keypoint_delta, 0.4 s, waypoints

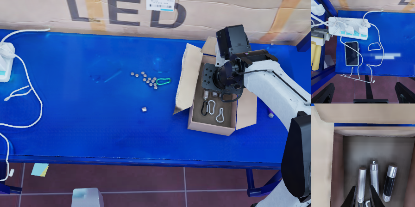R 220 800 388, -10 96 27, 99 13 -11, 22. L -361 558 264, -2 90 44, 100 0 3, 95. Camera 853, 7 92 38, 100 -8 0

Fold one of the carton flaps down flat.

R511453503480499489504498516 L500500500
